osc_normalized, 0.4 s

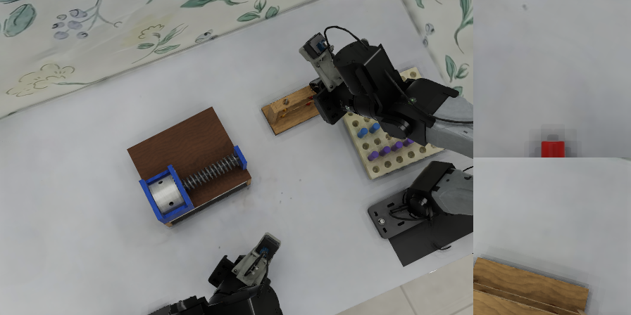R 279 -205 102, 61 19 -77, 30 -95 0, 1. L 40 32 17, 34 -57 -75, -87 -49 -1, 12. Camera 44 70 899, 21 -10 -97, -43 -90 0

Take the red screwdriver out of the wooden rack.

[0.041, 0.019, 0.190, -0.001, 0.002, 0.000, 1.00, 0.091, 0.119, 0.103, 0.118, 0.153, -0.139, 1.00]
